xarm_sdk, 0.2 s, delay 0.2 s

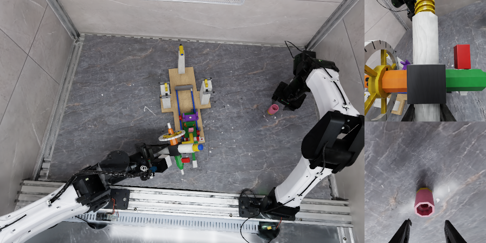R 397 -364 77, 0 -1 -100, -52 -85 1, 45. L 163 69 168, 51 -79 -34, -82 -32 -48, 26. Camera 23 20 829, 34 1 -94, 6 -100 1
right.set_servo_cartesian([396.6, -363.8, 77.1, 179.5, -0.1, -31.4])
right.set_gripper_position(408)
left.set_servo_cartesian([162.8, 68.8, 168.0, -124.9, -54.0, -118.0])
left.set_gripper_position(234)

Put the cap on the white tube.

right.set_servo_cartesian([398.8, -362.0, 68.0, 180.1, -0.1, -29.4])
right.set_gripper_position(416)
left.set_servo_cartesian([162.8, 68.8, 168.0, -124.8, -54.0, -118.1])
left.set_gripper_position(106)
